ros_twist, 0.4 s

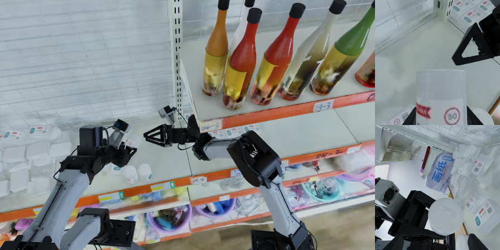R 306 186 157, -16 99 4, 32 9 -94, 72. L 266 252 139, 62 -37 -69, -45 -89 8, 47. Camera -112 27 885, 55 2 -83, 7 -100 2

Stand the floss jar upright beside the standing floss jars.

right_twist: {linear: {x: 0.000, y: -0.002, z: 0.003}, angular: {x: 0.00, y: 0.00, z: 0.00}}
right_gripper: {position: 0.072}
left_twist: {linear: {x: 0.000, y: 0.000, z: -0.001}, angular: {x: 0.00, y: 0.01, z: 0.01}}
left_gripper: {position: 0.003}
